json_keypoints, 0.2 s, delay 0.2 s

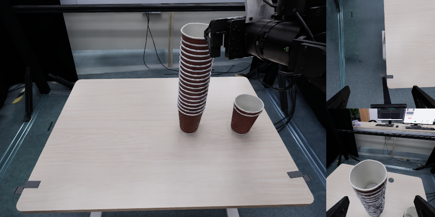R 344 -212 377, 93 26 -28, 27 -96 -1, 94. L 275 353 317, 45 0 -89, -2 -100 -1, 95. Camera -84 -76 557, 73 1 -68, 0 -100 -1
{"right": {"points": [233.2, -243.8, 410.3, 328.8, -157.5, 377.6, 359.7, -267.3, 377.0]}, "left": {"points": [220.3, 353.2, 424.1, 273.3, 295.8, 316.5, 275.7, 410.4, 317.6]}}

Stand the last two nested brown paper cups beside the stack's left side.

{"right": {"points": [247.4, -225.0, 410.0, 337.7, -133.3, 376.5, 375.1, -241.6, 376.6]}, "left": {"points": [220.2, 353.2, 424.1, 273.3, 295.7, 316.6, 275.7, 410.3, 317.6]}}
